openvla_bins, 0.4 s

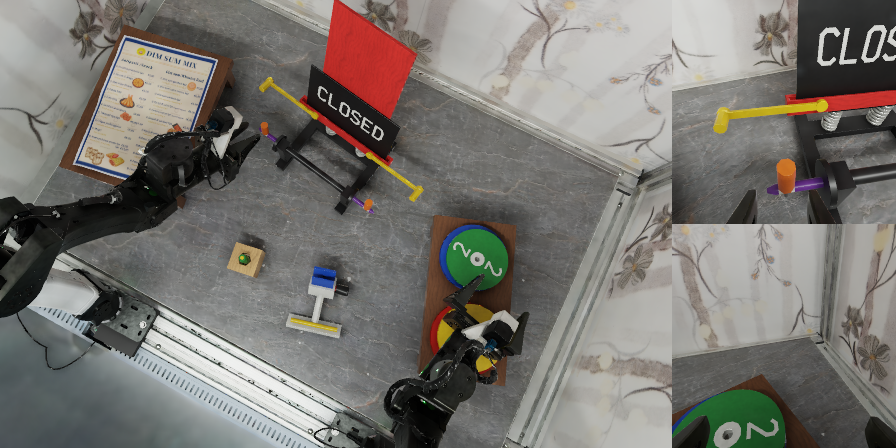R 282 129 838, 66 -73 20, 75 66 -8, 95. L -169 -175 945, 68 -56 47, 69 71 -14, 32. Camera 1022, -1 -18 -98

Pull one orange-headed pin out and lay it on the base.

128 128 128 128 128 128 255 129 128 128 128 128 127 87
